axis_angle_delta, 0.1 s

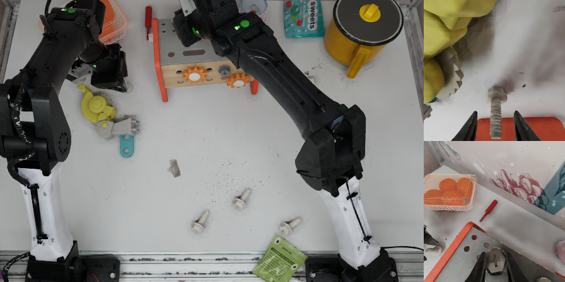R 543 66 197, 64 46 -61, 58 -82 -1, 22. L 461 228 46, 0 -25 -97, 100 1 0, 40. Camera 12 10 876, 33 -1 -94, 0 -100 1

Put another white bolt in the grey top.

right rotation: -0.65 -0.46 0.61 0.1; gripper: 0.0
left position: 0.0 0.0 0.0; rotation: 0.96 0.28 -0.01 0.1; gripper: 0.0
